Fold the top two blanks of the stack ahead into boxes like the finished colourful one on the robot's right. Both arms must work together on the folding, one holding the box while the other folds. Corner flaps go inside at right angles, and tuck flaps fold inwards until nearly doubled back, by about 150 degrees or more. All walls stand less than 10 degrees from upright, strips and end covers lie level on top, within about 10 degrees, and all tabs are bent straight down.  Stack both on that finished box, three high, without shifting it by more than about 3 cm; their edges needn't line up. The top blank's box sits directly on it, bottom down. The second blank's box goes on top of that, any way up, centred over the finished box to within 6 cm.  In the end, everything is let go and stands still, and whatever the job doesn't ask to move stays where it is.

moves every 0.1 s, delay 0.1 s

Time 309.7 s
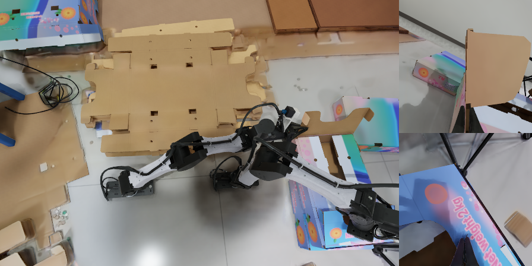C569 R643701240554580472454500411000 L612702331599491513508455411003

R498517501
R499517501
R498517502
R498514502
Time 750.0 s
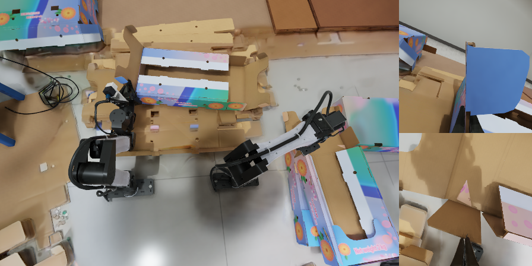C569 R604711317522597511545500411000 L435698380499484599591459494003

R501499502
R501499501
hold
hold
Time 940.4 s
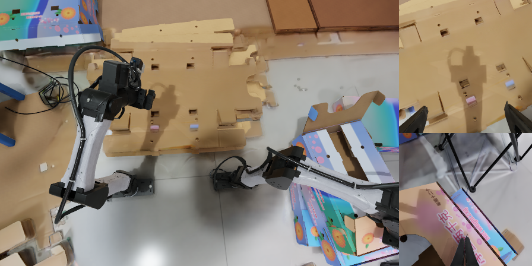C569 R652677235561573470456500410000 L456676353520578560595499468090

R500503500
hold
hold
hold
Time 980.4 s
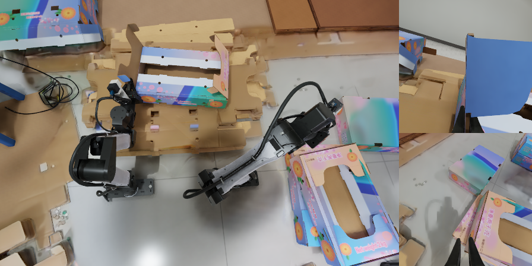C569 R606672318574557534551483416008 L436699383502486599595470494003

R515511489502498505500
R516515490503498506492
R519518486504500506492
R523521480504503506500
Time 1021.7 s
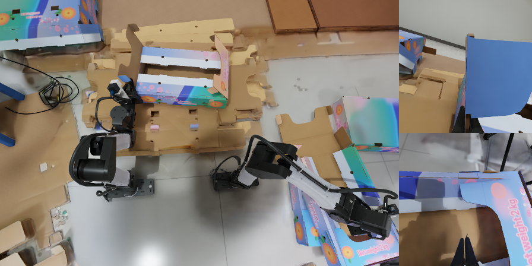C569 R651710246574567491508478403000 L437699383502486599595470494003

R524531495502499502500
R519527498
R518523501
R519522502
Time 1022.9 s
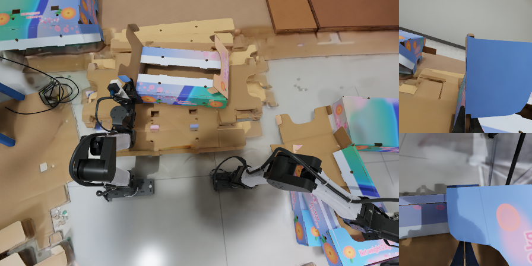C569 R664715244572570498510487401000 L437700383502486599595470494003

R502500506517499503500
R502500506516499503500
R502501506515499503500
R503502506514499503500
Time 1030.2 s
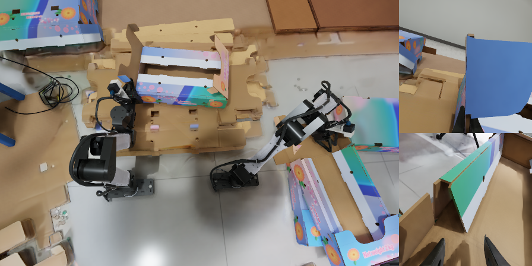C569 R649727316549543424425476438044 L437700383502487599595470494003

R506485486500497499500
R507487488
R507489488
R507488488
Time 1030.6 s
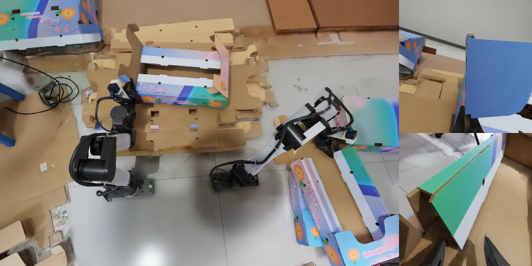C569 R651729311550544425426476437044 L437700383502487599595470494003

R508487488
R503485490499498499500
R498483493
R495481496495494504500
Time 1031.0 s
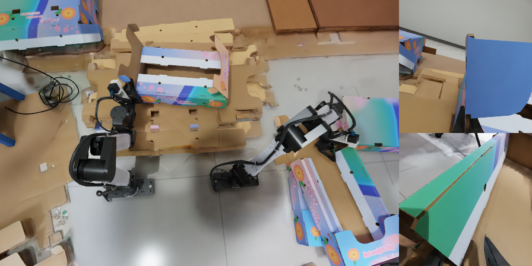C569 R653729308550543425427475437044 L437700383502487599595470494003

R495479496492490507500
R495478497490488509500
R496477498489488510500
R497477499489489509500
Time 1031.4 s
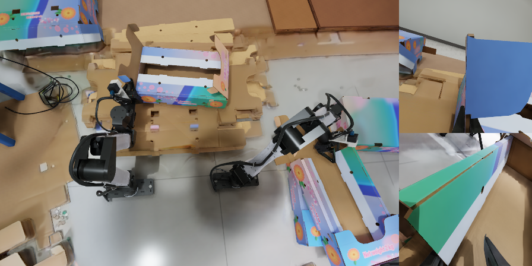C569 R651729307553542426435464433044 L437700383502487599595470494003

R498478499489489509500
R497478500489489508500
R497477500489489509500
R497476499488490509500
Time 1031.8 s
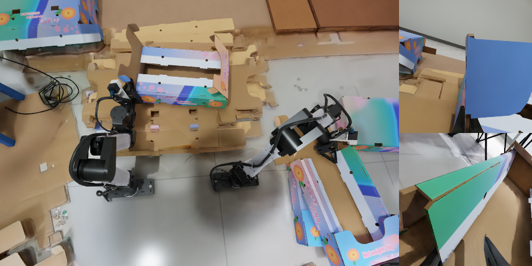C569 R650727306556540427447450432044 L437700383502487599595470494003

R497476500488490508500
R498476500488490508500
R498476500488490508500
R498476500488489508500
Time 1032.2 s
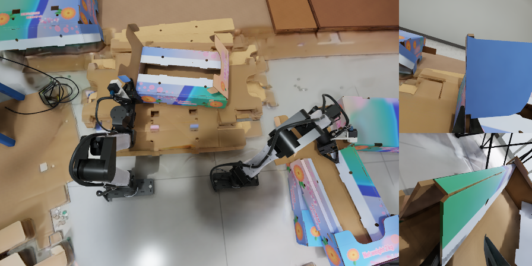C569 R650725305558539428461436434044 L437700383502487599595470494003

R497476500488489508500
R497475500487490508500
R497476501487490508500
R498476501487490508500
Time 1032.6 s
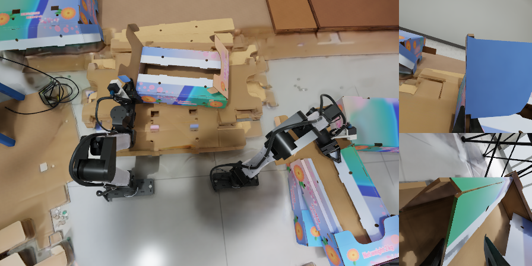C569 R649723305561537430475425438044 L437700383502487599595470494003

R497476502487490508500
R497475502488491507500
R497476502488491507500
R497476503488491506500
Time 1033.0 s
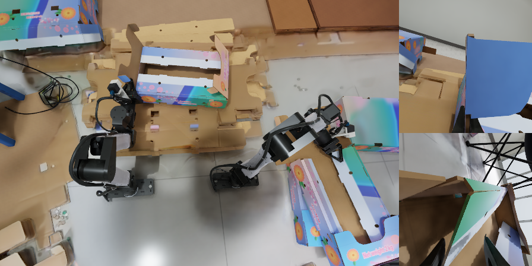C569 R649721305564535431489416446044 L437700383502487599595470494003

R497476503488491506500
R497476503488491506500
R497476503488491506500
R497475503489491506500
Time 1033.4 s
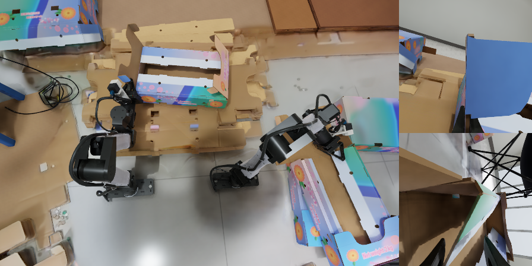C569 R649719305566533433501410456044 L437700383502487599595470494003

R497475503489491505500
R497475504489491505500
R497476504489492505500
R497476505489492505500
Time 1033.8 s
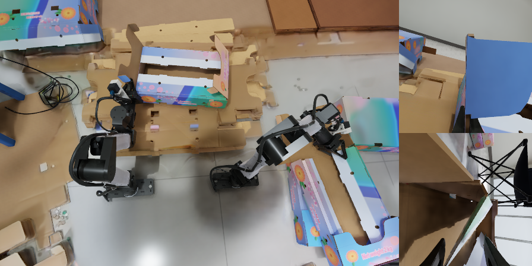C569 R648716305569531435511406467044 L437700383502487599595470494003

R497475504490492504500
R498472505488490505500
R498468506485489506500
R499470506485489507500
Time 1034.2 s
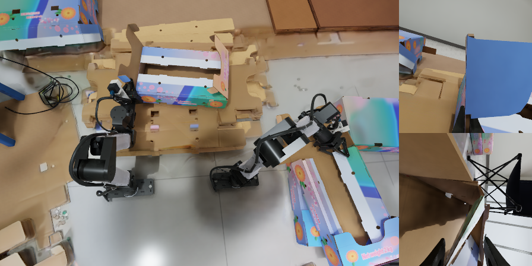C569 R648712305572528437519404480044 L437700383502487599595470494003

R499473506486490507500
R498479505491492504500
R498484504495495501500
R498490505500496497500
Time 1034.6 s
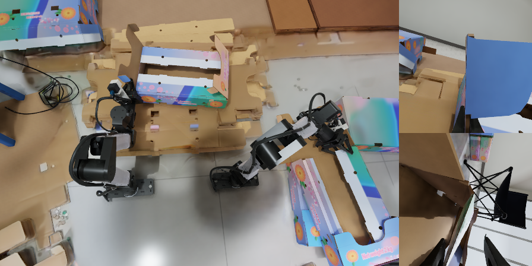C569 R649708306575525439528404494044 L437700383502487599595470494003

R498494505503496493500
R498497505504497492500
R497495504502497495500
R498494505503497495500
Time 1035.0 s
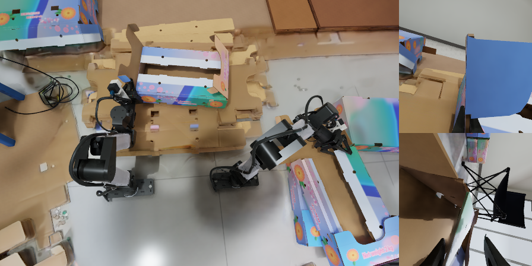C569 R649709306577522440523403494044 L437700383502487599595470494003

R498496505503497493500
R498498505504497492500
R498500505502498495500
R498499505501498497500
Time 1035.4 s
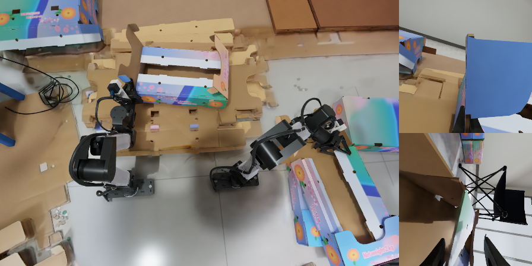C569 R648710306579519441516402491044 L437700383502487599595470494003

R499497506501498498500
R500498506
R500497507
R500497507
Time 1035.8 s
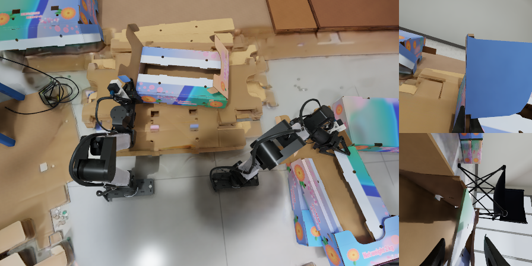C569 R648710305579518441515402490045 L437700383502487599595470494003

R500497506
R500497505
R500497503
R500498502
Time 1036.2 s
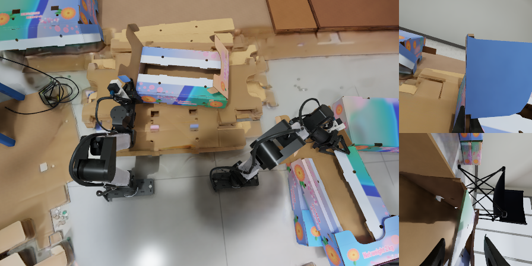C569 R648710307580518442515402491045 L437700383502487599595470494003

R501498501
R501498501
hold
hold
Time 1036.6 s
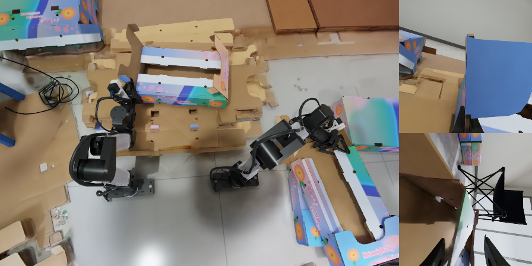C569 R648710307580517442515402490045 L437700383502487599595470494003

hold
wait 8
R502500499497499496490
R505502498494497491490
R504512495488497495488
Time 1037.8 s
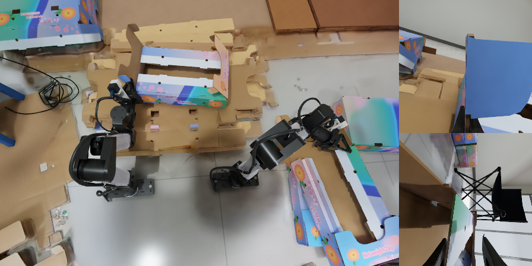C569 R649706308582511444503401485038 L437700383502487599595470494003

R504526494481497503492
R504525495481498507500
R503520495485499509500
R502515497489500508500
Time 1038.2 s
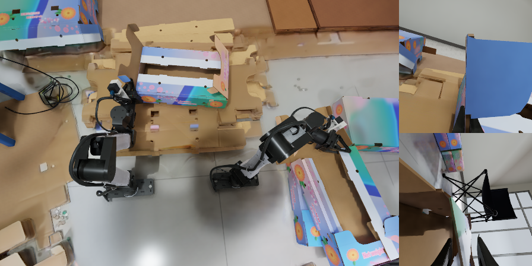C569 R650708308584499446494400493028 L437700383502487599595470494003

R501511497494500505485
R501512497495500505485
R501512497496500504493
R501510497498500503500
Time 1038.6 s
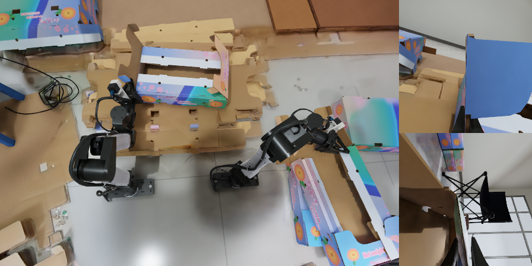C569 R651709307584499446498400499014 L437700383502487599595470494003

R501507498
R500502499
hold
hold
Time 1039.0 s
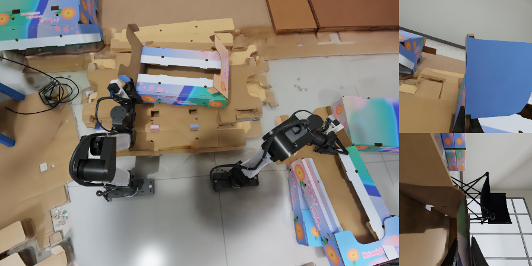C569 R651711307584499446500400501014 L437700383502487599595470494003

hold
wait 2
R500501500500500500494
R500500500500500500494
hold
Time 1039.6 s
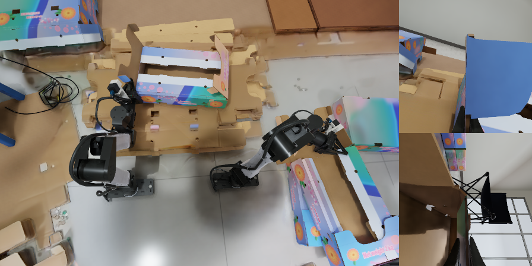C569 R651711307584500446500400500009 L437700383502487599595470494003

hold
hold
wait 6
R500500500500500500493
R500500500500500500493
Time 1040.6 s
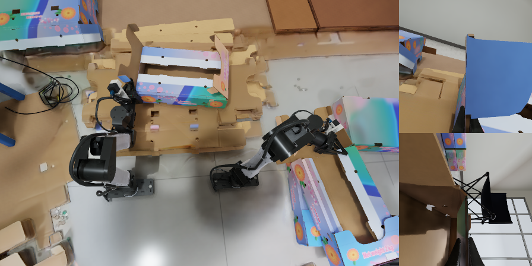C569 R651711307584500446500400500008 L437700383502487599595470494003

R500500500500500500493
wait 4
R501500500
R501501500
R501502500
R502502500
R502503500
R503503501
R503504501
R504504501
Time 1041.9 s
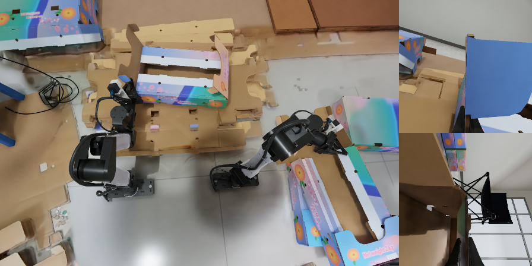C569 R651711307584500446500400500007 L437700383502487599595470494003

R504504501
R505505501
R504505501
R504504501
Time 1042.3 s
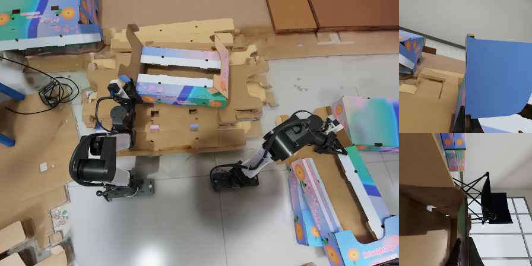C569 R651712307584499446499400500007 L437700383502487599595470494003

R504504501
R503504500
R503504500
R502504500
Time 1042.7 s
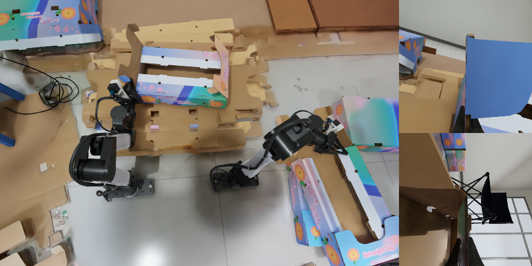C569 R652712307584499446499400500007 L437700383502487599595470494003

R502504500
R501504500
R500503500
R499503499
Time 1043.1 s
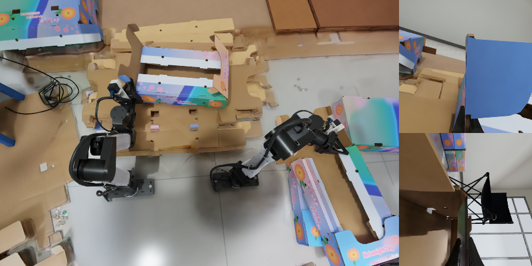C569 R652712307584499446498400499007 L437700383502487599595470494003

R499503499
R499503499
R499503500
R499503499
R499503499
R499503499
R499502499
R499500499498501507494
R499497499496501513494
R498493499496501516494
R498494499496500516494
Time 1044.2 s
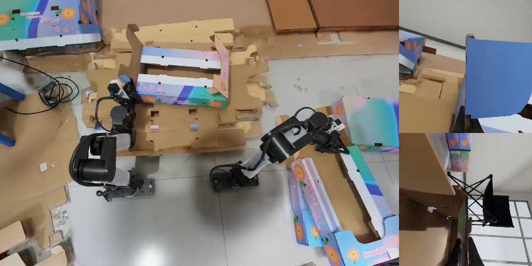C569 R653711308584506447508400502007 L437700383502487599595470494003

R498495499497500515494
R499496499497500514494
R499499499498500508494
R499501499499499504494
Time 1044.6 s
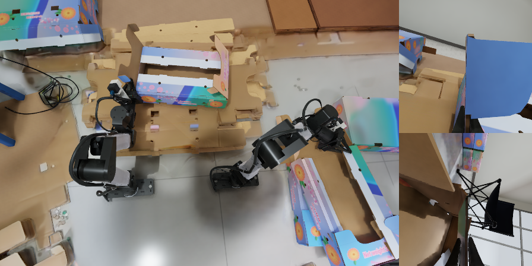C569 R653708308582518446525403506007 L437700383502487599595470494003

R499505499501499496494
R498507499502499490494
R497511499502499487494
R497511499501500486494
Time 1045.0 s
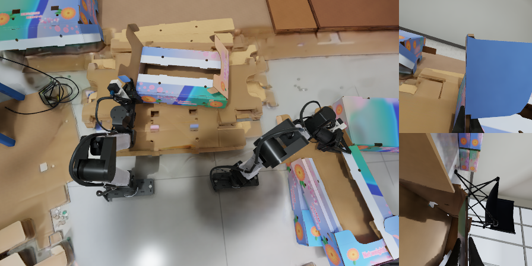C569 R653710307583512446516401502007 L437700383502487599595470494003

R497510499500500487494
R497510499500500488494
R497506499498501494494
R497503500497501499494
